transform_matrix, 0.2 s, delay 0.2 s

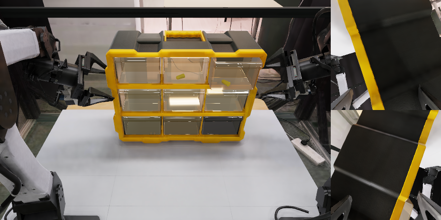R 317 -217 217, 29 82 -49, -92 11 -37, 92. L 299 213 211, 32 -83 -46, 93 17 33, 92. Camera -259 55 553, 79 0 -61, 1 -100 0
right matrix: 0.253 -0.922 0.292 0.317 -0.556 0.108 0.824 -0.217 -0.792 -0.371 -0.485 0.217; gripper: 0.092
left matrix: 0.199 0.928 0.316 0.299 0.531 0.169 -0.830 0.213 -0.824 0.333 -0.459 0.211; gripper: 0.092

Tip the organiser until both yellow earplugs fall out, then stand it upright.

right matrix: 0.274 -0.932 0.237 0.318 -0.454 0.092 0.886 -0.187 -0.848 -0.351 -0.398 0.237
left matrix: 0.195 0.940 0.281 0.300 0.494 0.153 -0.856 0.190 -0.847 0.306 -0.435 0.220
